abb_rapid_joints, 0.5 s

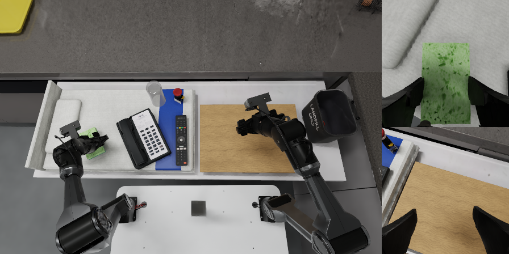R joints 20 67 -64 -1 59 3, 281 -194 234, 49 17 -86, 31 -95 0, 83. L joints 29 72 -42 -2 41 3, 241 421 122, 38 23 -90, 46 -89 -3, 61. Camera 13 -9 933, 34 3 -94, -1 -100 -4
T_ROB_R: MoveAbsJ [20.0,66.9,-64.1,-1.0,58.7,2.8], vmax, fine, tool0;
T_ROB_R: g_MoveTo 83.3;
T_ROB_L: MoveAbsJ [29.0,71.5,-42.1,-1.9,40.7,2.6], vmax, fine, tool0;
T_ROB_L: g_MoveTo 60.6;

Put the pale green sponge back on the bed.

T_ROB_R: g_MoveTo 84.2;
T_ROB_L: MoveAbsJ [29.1,76.7,-39.2,-4.4,33.8,3.5], vmax, fine, tool0;
T_ROB_L: g_MoveTo 19.4;
